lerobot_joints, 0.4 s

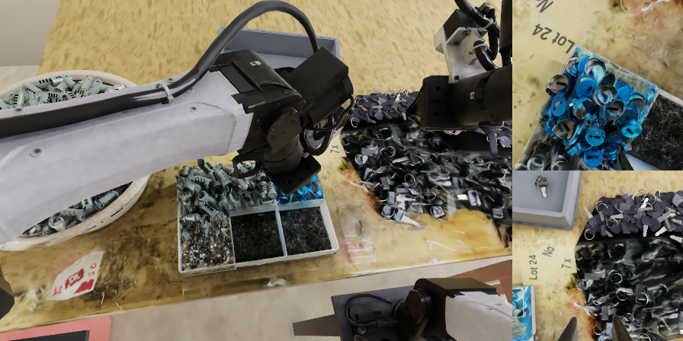R joints -5 63 61 -54 0 0, 280 -335 198, 56 -5 -83, -9 -100 0, 23. L joints -61 125 111 -55 1 0, 246 -136 99, 17 -31 -94, -88 -48 0, 24. Camera 19 -27 523, 49 -11 -87, -13 -99 6
{"right_j1.pos": -5.4, "right_j2.pos": 62.8, "right_j3.pos": 60.7, "right_j4.pos": -54.2, "right_j5.pos": 0.0, "right_j6.pos": -0.4, "right_grip.pos": 25, "left_j1.pos": -61.0, "left_j2.pos": 125.3, "left_j3.pos": 110.7, "left_j4.pos": -55.3, "left_j5.pos": 0.9, "left_j6.pos": 0.2, "left_grip.pos": 26}

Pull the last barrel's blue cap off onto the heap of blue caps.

{"right_j1.pos": -5.4, "right_j2.pos": 62.8, "right_j3.pos": 60.7, "right_j4.pos": -54.2, "right_j5.pos": 0.0, "right_j6.pos": -0.4, "right_grip.pos": 26, "left_j1.pos": -59.6, "left_j2.pos": 98.4, "left_j3.pos": 85.5, "left_j4.pos": -49.4, "left_j5.pos": 0.7, "left_j6.pos": 0.2, "left_grip.pos": 26}
